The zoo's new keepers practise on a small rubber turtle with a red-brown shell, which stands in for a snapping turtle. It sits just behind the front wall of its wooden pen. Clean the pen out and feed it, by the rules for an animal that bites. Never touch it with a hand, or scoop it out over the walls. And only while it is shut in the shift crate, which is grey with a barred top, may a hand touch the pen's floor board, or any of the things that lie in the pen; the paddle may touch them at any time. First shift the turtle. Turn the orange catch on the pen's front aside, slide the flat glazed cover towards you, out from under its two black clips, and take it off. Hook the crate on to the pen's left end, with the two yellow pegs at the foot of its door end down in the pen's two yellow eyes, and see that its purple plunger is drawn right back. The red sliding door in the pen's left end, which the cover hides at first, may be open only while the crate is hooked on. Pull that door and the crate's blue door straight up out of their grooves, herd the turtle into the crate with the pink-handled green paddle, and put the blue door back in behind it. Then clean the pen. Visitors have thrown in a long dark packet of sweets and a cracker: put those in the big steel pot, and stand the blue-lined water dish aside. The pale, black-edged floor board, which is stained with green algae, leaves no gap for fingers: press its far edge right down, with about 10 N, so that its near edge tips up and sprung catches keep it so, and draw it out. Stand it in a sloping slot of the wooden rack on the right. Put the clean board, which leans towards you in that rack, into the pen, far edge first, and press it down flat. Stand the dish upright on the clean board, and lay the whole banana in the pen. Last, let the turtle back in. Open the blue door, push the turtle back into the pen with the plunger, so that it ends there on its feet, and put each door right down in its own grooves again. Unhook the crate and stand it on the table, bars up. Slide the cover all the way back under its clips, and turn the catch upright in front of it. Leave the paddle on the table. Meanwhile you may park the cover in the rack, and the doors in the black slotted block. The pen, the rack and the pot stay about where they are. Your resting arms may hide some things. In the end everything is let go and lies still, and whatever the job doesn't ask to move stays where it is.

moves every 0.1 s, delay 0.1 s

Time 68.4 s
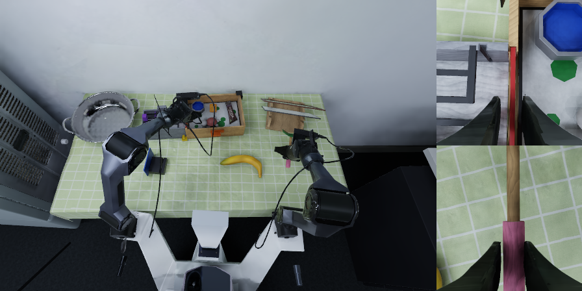C563 R578714348508594534598499482017 L471714394496589546600500509017

R455497496500475500490
R470498496500483500490
R470499495500483500490
R466499495500480500490
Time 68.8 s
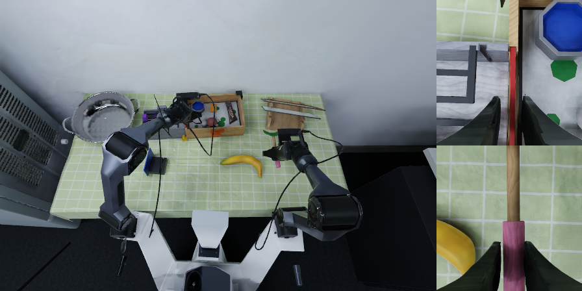C563 R566713348499594535600499504017 L471714394496589546600500509017

R472499496500484499490
R470498496500483499490
R465498496500480500490
R473498497501484500490
